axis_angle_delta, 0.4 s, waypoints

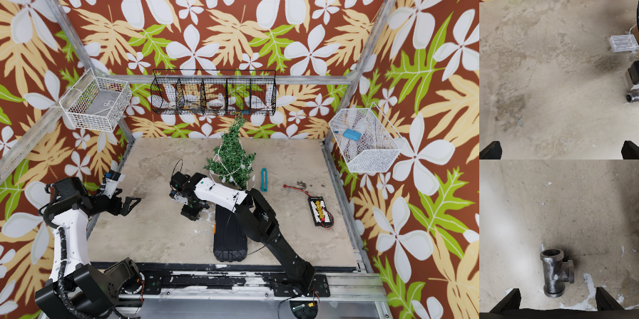R 267 115 49, 6 17 -98, 93 -38 -1, 66. L 259 343 195, 67 -34 -66, -42 -91 3, 89. Camera -141 -85 890, 64 1 -77, 1 -100 0

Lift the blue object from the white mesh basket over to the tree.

right position: 0.0 -0.3 0.7; rotation: -0.43 -0.90 -0.08 0.2; gripper: 6.6
left position: 0.0 0.0 0.1; rotation: -0.57 -0.77 -0.29 0.3; gripper: 9.0
